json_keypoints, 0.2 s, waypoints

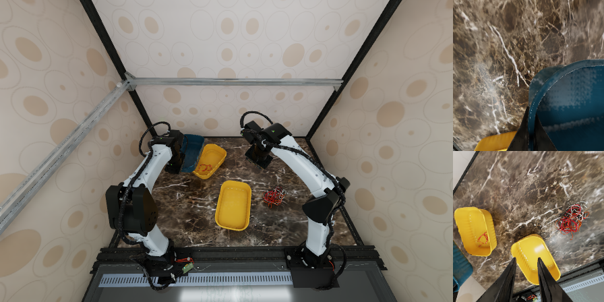R 342 -80 233, 26 -1 -97, -63 -76 -16, 33. L 366 301 153, 21 14 -97, 96 -20 17, 4. Camera -54 63 793, 65 -2 -76, -1 -100 1
{"right": {"points": [311.0, -79.6, 348.7, 358.5, -60.3, 237.1, 325.1, -100.5, 228.5]}, "left": {"points": [341.2, 284.3, 268.8, 377.3, 298.7, 154.7, 354.3, 303.5, 150.5]}}

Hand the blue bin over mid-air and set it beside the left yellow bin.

{"right": {"points": [312.3, -78.6, 347.0, 359.5, -59.2, 235.1, 325.7, -99.9, 226.6]}, "left": {"points": [353.8, 318.4, 263.6, 385.8, 337.4, 149.1, 366.2, 340.1, 145.8]}}
